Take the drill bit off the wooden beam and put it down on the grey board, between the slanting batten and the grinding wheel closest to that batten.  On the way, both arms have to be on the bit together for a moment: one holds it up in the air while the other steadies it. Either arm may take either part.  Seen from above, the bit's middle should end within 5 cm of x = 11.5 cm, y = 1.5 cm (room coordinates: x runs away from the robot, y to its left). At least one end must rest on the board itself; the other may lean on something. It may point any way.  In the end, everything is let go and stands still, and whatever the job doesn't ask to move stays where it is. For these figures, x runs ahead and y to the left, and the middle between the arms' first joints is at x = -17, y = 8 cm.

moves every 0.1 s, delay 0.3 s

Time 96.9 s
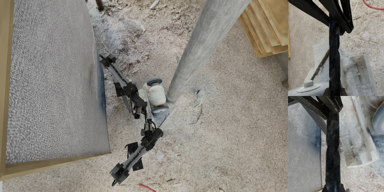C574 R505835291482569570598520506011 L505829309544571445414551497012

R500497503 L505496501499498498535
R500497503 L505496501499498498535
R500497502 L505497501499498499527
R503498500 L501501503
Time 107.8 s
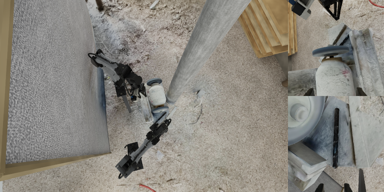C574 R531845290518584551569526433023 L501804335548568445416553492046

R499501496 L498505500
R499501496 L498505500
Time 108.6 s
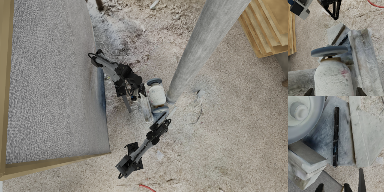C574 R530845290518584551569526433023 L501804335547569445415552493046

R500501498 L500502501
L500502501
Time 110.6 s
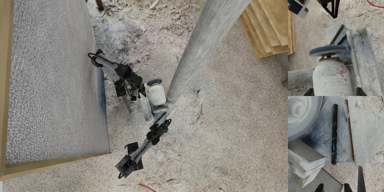C574 R530845289517585549569526432023 L501805336546570445415551493046

hold
hold
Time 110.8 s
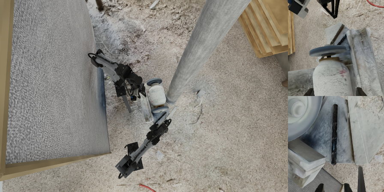C574 R530845289517585549569526432023 L501805336546570445415552493046

done
